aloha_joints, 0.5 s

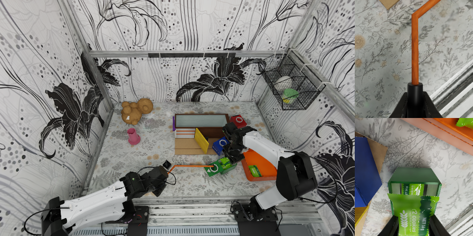R joints 20 88 61 -63 -1 85, 238 -218 90, -1 1 -100, -91 -42 1, 39. L joints -62 47 30 -47 -10 -17, 125 148 92, 38 -29 -88, -66 -75 -4, 17. Camera -146 69 908, 64 -1 -77, -2 -100 0
[-1.076, 0.818, 0.526, -0.818, -0.176, -0.301, 0.19, 0.348, 1.541, 1.063, -1.107, -0.017, 1.484, 0.44]

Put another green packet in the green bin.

[-1.076, 0.818, 0.526, -0.818, -0.176, -0.301, 0.00, 0.361, 1.541, 1.061, -1.102, -0.017, 1.527, 0.41]
